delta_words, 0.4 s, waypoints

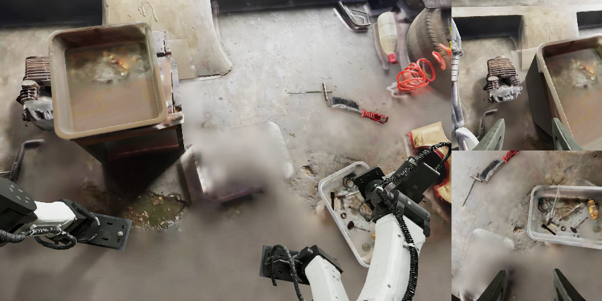R 451 702 144, 32 86 39, 55 17 -82, 50. L -461 548 343, 14 71 69, 99 -15 -6, 51. Camera 1057, 9 95 30, 100 -10 0

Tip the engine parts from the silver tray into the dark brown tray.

R right 23 down 41 near 20 tipaway 4 cw 20 close 1 L right 24 down 9 near 9 tipnear 5 ccw 2 tipright 3 close 1
